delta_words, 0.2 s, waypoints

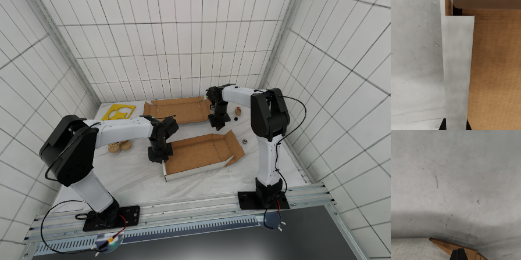R 121 617 551, 1 100 3, 97 -2 24, 0. L -152 632 360, -1 100 0, 97 1 26, 8. Camera 675, 0 75 66, 100 0 0

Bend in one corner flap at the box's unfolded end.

R down 18 near 20 tipnear 2 tipleft 1 L left 1 down 9 tipaway 0 close 8
